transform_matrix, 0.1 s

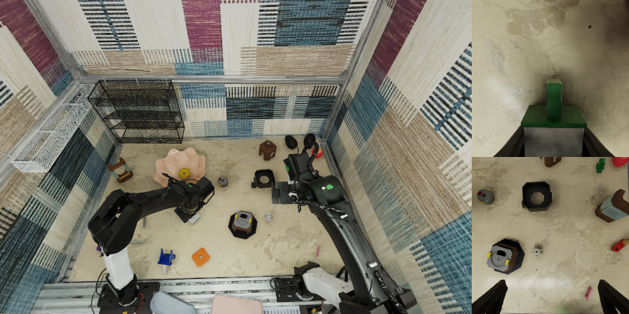R 240 -255 258, 52 0 -86, 1 -100 0, 93. L 295 132 20, 24 25 -94, 73 -68 0, 47. Camera -132 -73 893, 64 -1 -77, -3 -100 -1
right matrix: 0.857 0.005 0.515 0.240 0.006 -1.000 0.000 -0.255 0.515 0.003 -0.857 0.258; gripper: 0.093
left matrix: 0.639 0.732 0.235 0.295 0.689 -0.681 0.247 0.132 0.341 0.004 -0.940 0.020; gripper: 0.047

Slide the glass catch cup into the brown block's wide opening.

right matrix: 0.857 0.006 0.515 0.240 0.007 -1.000 0.000 -0.255 0.515 0.003 -0.857 0.258
left matrix: 0.642 0.732 0.228 0.295 0.689 -0.681 0.246 0.132 0.336 -0.001 -0.942 0.027; gripper: 0.036
